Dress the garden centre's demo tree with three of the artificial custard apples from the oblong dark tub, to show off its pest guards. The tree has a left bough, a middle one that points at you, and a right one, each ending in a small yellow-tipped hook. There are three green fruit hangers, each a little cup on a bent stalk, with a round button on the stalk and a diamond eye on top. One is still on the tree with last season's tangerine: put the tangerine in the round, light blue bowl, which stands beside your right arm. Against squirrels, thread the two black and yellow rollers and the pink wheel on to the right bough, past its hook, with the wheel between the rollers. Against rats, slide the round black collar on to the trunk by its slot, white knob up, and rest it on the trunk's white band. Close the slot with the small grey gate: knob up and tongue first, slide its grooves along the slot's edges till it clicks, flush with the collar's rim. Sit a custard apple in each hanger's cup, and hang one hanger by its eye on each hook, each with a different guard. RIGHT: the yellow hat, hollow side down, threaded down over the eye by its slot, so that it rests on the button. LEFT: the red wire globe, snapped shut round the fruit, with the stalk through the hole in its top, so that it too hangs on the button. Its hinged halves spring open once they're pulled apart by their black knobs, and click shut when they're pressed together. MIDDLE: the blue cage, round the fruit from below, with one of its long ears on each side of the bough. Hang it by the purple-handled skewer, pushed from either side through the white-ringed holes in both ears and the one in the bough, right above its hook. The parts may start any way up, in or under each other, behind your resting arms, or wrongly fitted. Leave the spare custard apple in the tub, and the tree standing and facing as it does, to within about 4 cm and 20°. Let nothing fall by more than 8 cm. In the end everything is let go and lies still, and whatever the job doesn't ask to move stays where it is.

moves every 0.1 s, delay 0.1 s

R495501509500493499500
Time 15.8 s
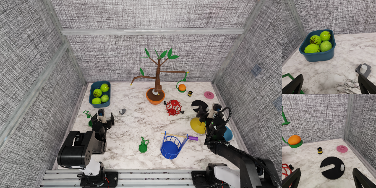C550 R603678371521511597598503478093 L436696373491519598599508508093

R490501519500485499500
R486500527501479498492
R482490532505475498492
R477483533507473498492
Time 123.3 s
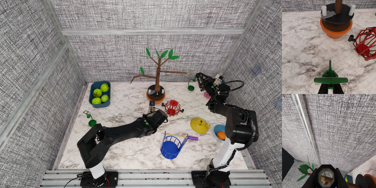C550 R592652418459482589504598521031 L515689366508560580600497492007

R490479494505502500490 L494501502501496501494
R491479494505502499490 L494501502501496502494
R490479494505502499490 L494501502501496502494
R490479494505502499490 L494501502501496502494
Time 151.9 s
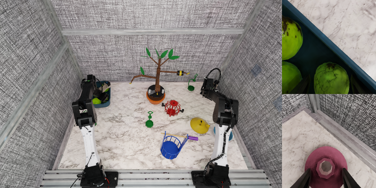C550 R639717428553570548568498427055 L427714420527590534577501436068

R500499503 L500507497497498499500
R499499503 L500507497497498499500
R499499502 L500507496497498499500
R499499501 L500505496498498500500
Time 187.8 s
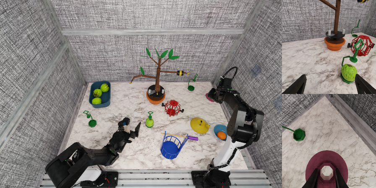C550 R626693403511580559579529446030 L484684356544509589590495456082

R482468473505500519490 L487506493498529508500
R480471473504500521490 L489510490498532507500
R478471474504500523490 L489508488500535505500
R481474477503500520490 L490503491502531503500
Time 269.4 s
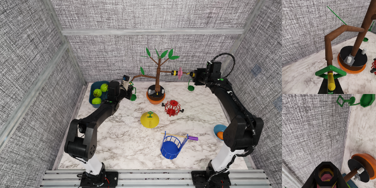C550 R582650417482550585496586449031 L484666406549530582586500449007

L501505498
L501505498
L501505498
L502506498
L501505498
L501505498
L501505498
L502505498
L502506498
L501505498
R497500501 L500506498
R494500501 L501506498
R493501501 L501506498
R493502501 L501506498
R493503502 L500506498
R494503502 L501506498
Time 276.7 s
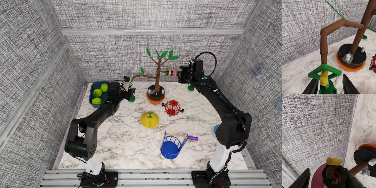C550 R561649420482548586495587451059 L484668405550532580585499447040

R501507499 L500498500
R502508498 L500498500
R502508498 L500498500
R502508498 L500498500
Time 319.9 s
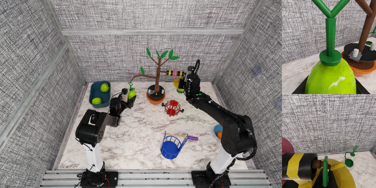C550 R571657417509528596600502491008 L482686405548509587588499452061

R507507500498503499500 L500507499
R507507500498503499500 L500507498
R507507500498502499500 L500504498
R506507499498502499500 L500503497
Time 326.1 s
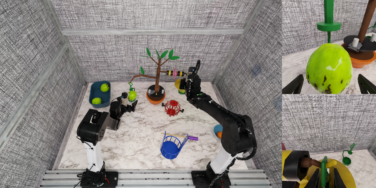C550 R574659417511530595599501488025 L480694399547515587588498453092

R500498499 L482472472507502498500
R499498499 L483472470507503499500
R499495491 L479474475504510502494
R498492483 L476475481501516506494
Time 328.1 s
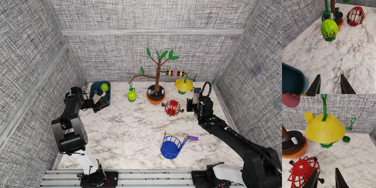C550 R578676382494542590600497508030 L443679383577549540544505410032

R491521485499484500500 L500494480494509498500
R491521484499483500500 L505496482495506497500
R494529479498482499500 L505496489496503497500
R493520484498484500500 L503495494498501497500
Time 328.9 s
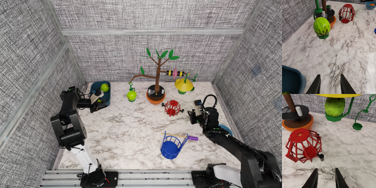C550 R580693373478549584596497527030 L443679379580550533537502407032

R490516494498488500500 L501495498498500497500
R487510500500491501500 L501495498498500497500
R486506506501493501500 L501495498498500497500
R487507508500494501500 L501495498498500497500
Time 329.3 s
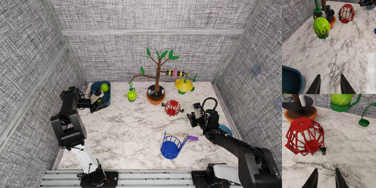C550 R580698372472551581594497534030 L443679379580551533537502407032

R488507508500495501500 L501495498498500497500
R487502509501495501500 L501495499499500497500
R487500510502495501500 L501496500
R487498511502495501500 L501497500
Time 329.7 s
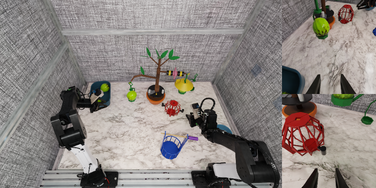C550 R579702373472553580594497535030 L443678378580551532537500407032

R488497512503496501500 L501497500
R489495510503496501500 L500497501
R490495507502496501500 L500497501
R491494505502497501500 L500497501
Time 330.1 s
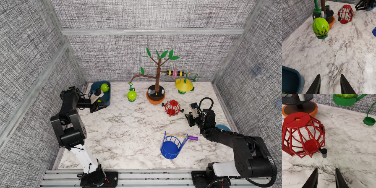C550 R578703375471552580593497536030 L443678378580550532537500407032

R492495505501497501500 L501497501
R492496505501497501500 L501497501
R492496504501497501500 L501497501
R492496504501497501500 L501497501
R492496504501497501500 L501497501
R492496504501497501500 L501497501
R492496504501497501500 L501497501
R493497503501497501500 L501498500
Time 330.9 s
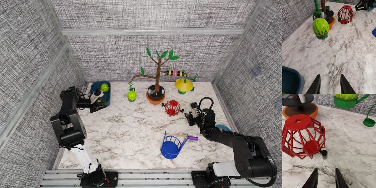C550 R577702375470551581593497536030 L443678378581550532537500407032

R495499502 L500499500
R497500500
R497500500
R497500500
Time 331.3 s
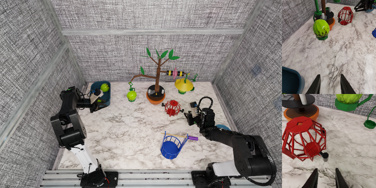C550 R576702376469551581593497537030 L443677378581549532537500407032

R497500500
R497500500
R497500500
R497499500
R497500500
R498500499
R498500499
R498500499
R498500499
R498500499
R496503505
R494507510
R492509513
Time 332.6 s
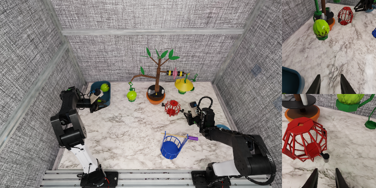C550 R575702377468551580592497538030 L443677378581549532537500407032

R494507513
R496503512
R499500510
R500500508
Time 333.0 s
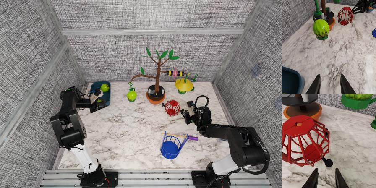C550 R573705380467551579591498540030 L443677378581549532537500407032

R500502508
R499503509
R499505509
R500504507
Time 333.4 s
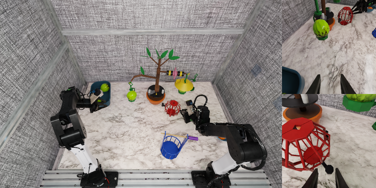C550 R571706383466551579591498541030 L443677378581549532537500407032

R502502505
R503501503
R503500502
R503501502
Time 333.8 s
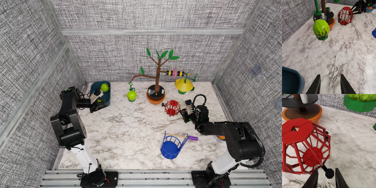C550 R571706384466550579591498541030 L443677378581549532537500407032

R503501501
R503501501
R503501501
R503502501
R503502501
R503502501
R503502501
R503502501
R503501501
R502501501
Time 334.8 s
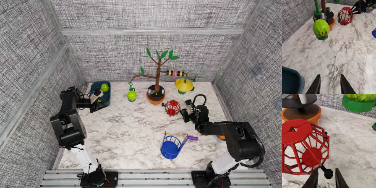C550 R572706384467550580592497539030 L443677378581549532537500407032

hold
hold
R500500500500500500469
R500500500500500500470
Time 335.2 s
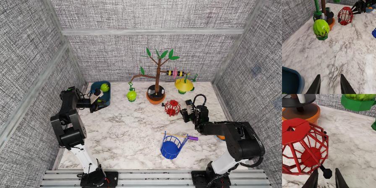C550 R572706384467550580592498539022 L443677378581549532537500407032

R500500500500500500487
R500501499499500500487
R500501499499500500487
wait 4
R501486499
R501472499
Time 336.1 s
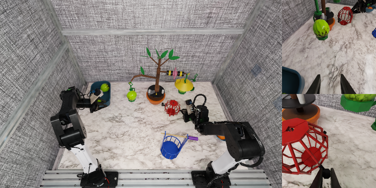C550 R572706384468551580592498539014 L443677378581549532537500407032

R501455487
R501442477
R500440462
R500447453
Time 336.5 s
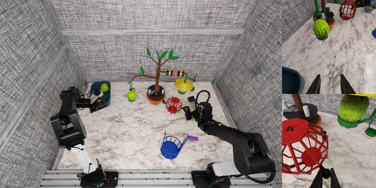C550 R572689380468548582592497538014 L443677378581549532537500407032

R499454447496499500490
R500457445495500500490
R497457446494500500490
R495457446494501500490
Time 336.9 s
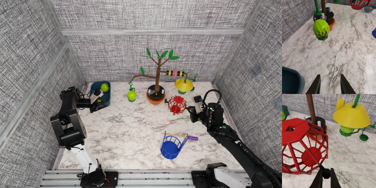C550 R571673366467546582592496540014 L443677378581549532537500407032

R491458447493501500490
R490460447493502500490
R484462450493503500490
R479465454493505500490
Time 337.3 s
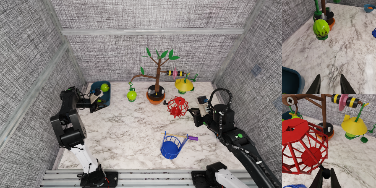C550 R565655350463546580590497543014 L443677378581549532537500407032

R475476467494507499490
R477486481495510499490
R480495494496513499490
R491500502498513499490
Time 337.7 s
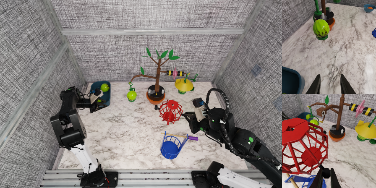C550 R551644338458550576588500548014 L443678378581549532537500407032

R489499507500511501490
R483498510502510502490
R471497511503507503490
R475495510504505504490
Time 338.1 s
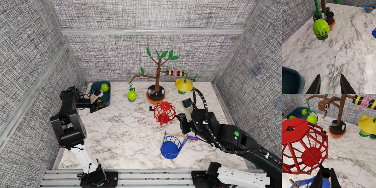C550 R543648338465555576590497543014 L443678378581549532537500407032

R475497514504506505490
R474495517506506507490
R466499519505505507490
R472497516505504506490
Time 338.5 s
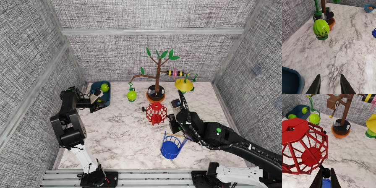C550 R532653342468557576591496541014 L443678378581549532537500407032

R473498517505504507490
R472497519506503508490
R466501522506503507490
R473500518505503506490
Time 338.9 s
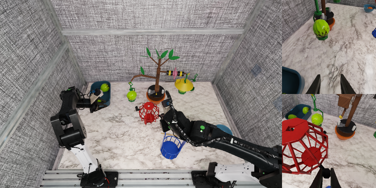C550 R523659346468556576591496540014 L443678378581549532537500407032

R472501518505502506490
R471499520505503507490
R466502523505503508490
R473500519505503507490
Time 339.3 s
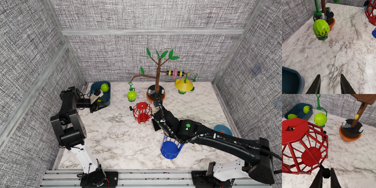C550 R514665351469557576591496540014 L443678378581549532537500407032

R474502519505502506490
R472502520505502507490
R466506523505502507490
R474504519505502506490
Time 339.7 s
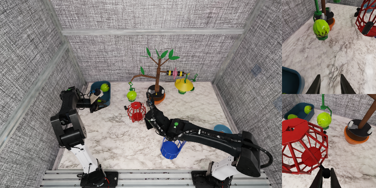C550 R506671355468556576592497540014 L443678378581549532537500407032

R475505520505502506490
R473503521505502506490
R469505524505502506490
R475504521504502505490
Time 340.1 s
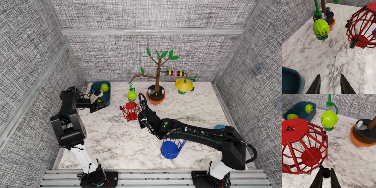C550 R497678360468556577592498540014 L443678378581549532537500407032

R480503519504502505490
R483499518504502505490
R483498517504502505490
R485499516504502505490
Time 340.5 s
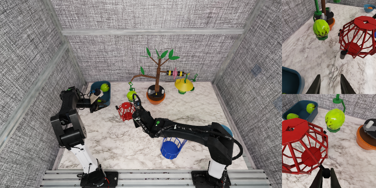C550 R492682363468555577592498540014 L443678378581549532537500407032

R488499514503502504490
R491497513503502504490
R492495512503502504490
R492495511503502504490
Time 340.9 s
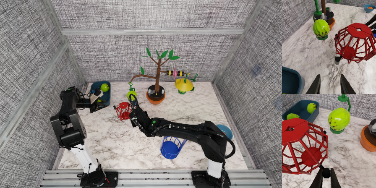C550 R488685365467555577592498540014 L443678378581549532537500407032

R492496511503502504490
R492498511503502503490
R495497510503502503490
R497494509503502503490
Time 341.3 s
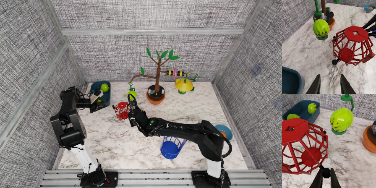C550 R486686366467555577592498540014 L443678378581549532537500407032

R499492509503502504490
R499491509503502504490
R499491508503502503490
R499492507503502503490
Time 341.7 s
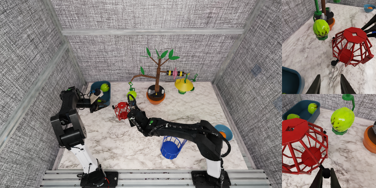C550 R486686367467554577592499540014 L443678378581549532537500407032

R499492507503502503490
R500493508503502503490
R500493508503502503490
R500492508503502503490
R500493507503502503490
R500493507503502503490
R500493508503502503490
R501494508503502502490
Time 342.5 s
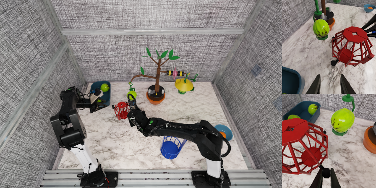C550 R486686367467554577592499540014 L443678378581549532537500407032

R501494507502502502490
R501494507502502502490
R501494507502502502490
R501494507502502502490
R500494507502502502490
R501495507502502502490
R501496506502502502490
R502497505
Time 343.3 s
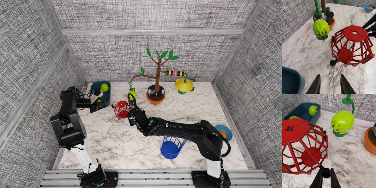C550 R485685367466553578592500540014 L443678378581549532537500407032

R502498505
R502498505
R502498505
R502498505
R502498505
R502498505
R502498505
R502499503
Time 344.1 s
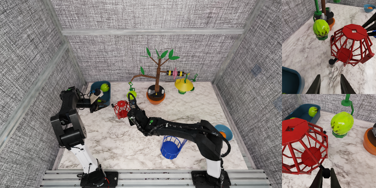C550 R485684368466552579592500539014 L443678378581549532537500407032

hold
hold
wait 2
L505503502
L510507504
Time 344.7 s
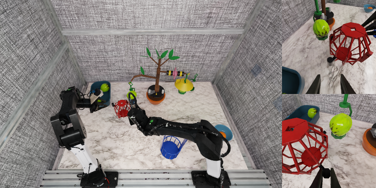C550 R485684368467551579592500539014 L443678378581549532537500407032

L515509506
L517508509501499500500
L513502509
L510498509503499501500
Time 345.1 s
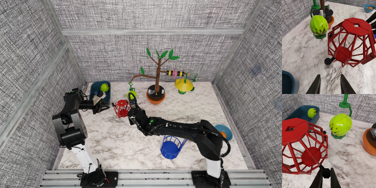C550 R485684369467551579592500538014 L447683379582549530537496407032

L508495510504499502500
L510496508504499501500
L509495506504500501500
L508495505504499502500
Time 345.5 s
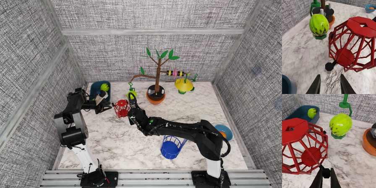C550 R485684369467551579592500538014 L450686380582549530538494408032

L507493506504499502500
L509494506504499502500
L509493507505500502500
L507492506505500502500
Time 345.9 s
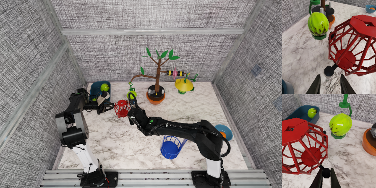C550 R485684369467551579592501538014 L452687381582548530538493408032

L504490505505500502500
L503490504505500502500
L502490503504500502500
L502490502504500502500
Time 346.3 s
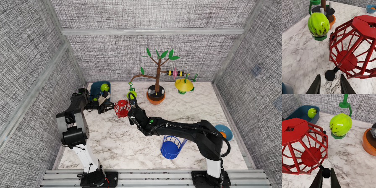C550 R485684369467551579592500538014 L452687382582548531538494408032

L503490502504500502500
L503490502504500502500
L503490502504500502500
L503489502504500502500
L502489502505500502500
